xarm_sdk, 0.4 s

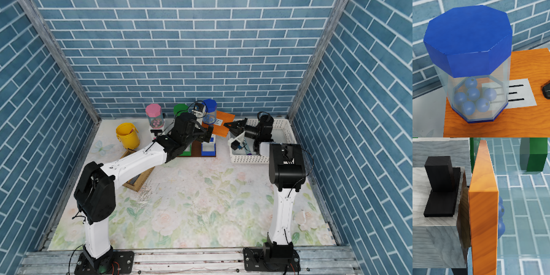R 529 -166 174, 39 92 -1, 1 1 100, 6. L 473 -50 245, 85 -38 -37, -43 -90 -6, 91. Camera -120 -62 867, 64 -1 -77, -1 -100 0
right.set_servo_cartesian([528.9, -165.7, 174.1, 90.5, -0.4, 157.2])
right.set_gripper_position(54)
left.set_servo_cartesian([472.9, -50.1, 244.7, -171.3, -68.0, -33.8])
left.set_gripper_position(838)

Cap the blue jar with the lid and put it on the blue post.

right.set_gripper_position(0)
left.set_servo_cartesian([481.4, -51.0, 263.4, -179.3, -69.8, -22.5])
left.set_gripper_position(847)
